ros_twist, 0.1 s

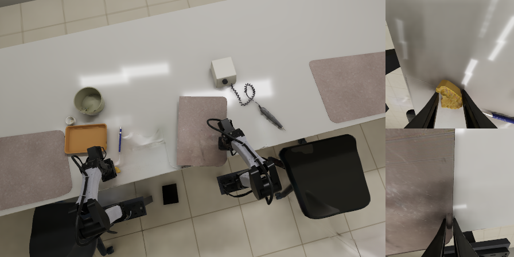R 197 -282 18, -2 -1 -100, -28 -96 1, 10. L 216 327 14, -3 -1 -100, 99 13 -3, 38. Camera 74 -56 1243, 21 -6 -98, -25 -97 1

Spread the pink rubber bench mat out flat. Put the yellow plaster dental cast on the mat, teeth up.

right_twist: {linear: {x: 0.000, y: 0.000, z: 0.000}, angular: {x: 0.00, y: 0.00, z: 0.00}}
right_gripper: {position: 0.000}
left_twist: {linear: {x: 0.000, y: 0.000, z: 0.000}, angular: {x: 0.00, y: 0.00, z: 0.00}}
left_gripper: {position: 0.000}
